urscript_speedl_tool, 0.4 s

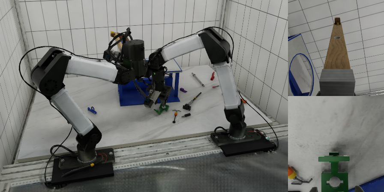R 75 625 1050, 9 98 16, -85 -1 53, 38. L -62 369 1031, -22 -1 97, 25 -97 5, 24. Camera 685, 0 49 87, 100 0 0

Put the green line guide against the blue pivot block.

speedl(in_tool([0.003, -0.003, 0.045, 0.01, 0.00, 0.00]), a=5) # right
rq_move(146) # right
speedl(in_tool([0.000, 0.000, 0.000, 0.00, 0.00, 0.00]), a=5) # left
rq_move(255) # left
